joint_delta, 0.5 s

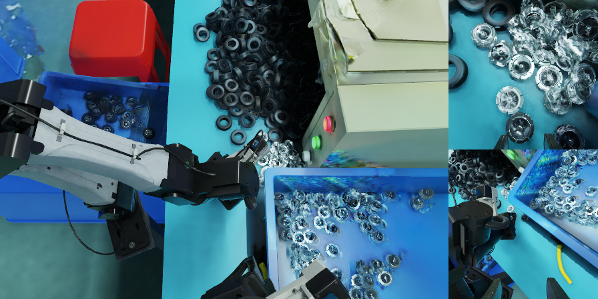R joints 50 60 67 -53 0 41, 189 -6 270, 45 53 -72, 28 -85 -45, 39. L joints -22 71 24 -13 -22 -34, 262 194 40, 57 18 -80, 31 -95 0, 30. Camera 142 -8 744, 14 36 -92, 93 -37 0

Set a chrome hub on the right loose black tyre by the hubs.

R500500500500500500501 L525552487557516517499
